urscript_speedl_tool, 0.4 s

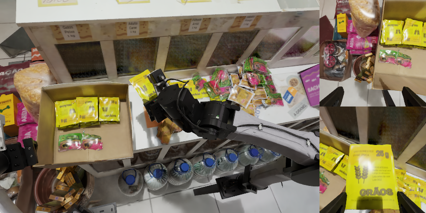R 44 537 313, -44 56 70, 81 -9 58, 75. L -333 558 133, -14 83 54, 96 -1 26, 90. Camera 815, 10 89 45, 99 -11 0

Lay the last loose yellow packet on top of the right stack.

speedl(in_tool([-0.041, -0.252, 0.066, -0.15, 0.02, 0.33]), a=5) # right
rq_move(61) # right
speedl(in_tool([0.000, 0.000, 0.000, 0.00, 0.00, 0.00]), a=5) # left
rq_move(4) # left
